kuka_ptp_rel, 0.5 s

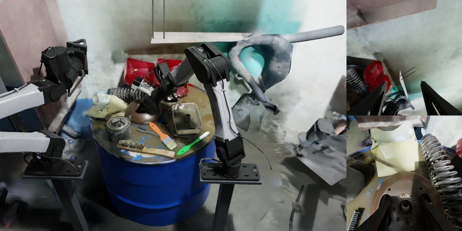R joints 35 116 66 0 -29 -32, 342 40 44, 17 72 -67, 97 -23 0, 58. L joints -32 40 30 15 -29 -78, 293 228 333, 100 -5 7, -8 -19 98, 71. Camera -614 -133 790, 77 3 -64, 3 -100 0

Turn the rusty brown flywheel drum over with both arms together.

R: PTP_REL {A1 -0.01, A2 -0.02, A3 0.39, A4 -1.06, A5 -0.08, A6 -0.13}
R: GRIP(40.0)
L: PTP_REL {A1 -0.33, A2 0.60, A3 -0.77, A4 2.64, A5 -0.50, A6 -1.29}
L: GRIP(70.6)
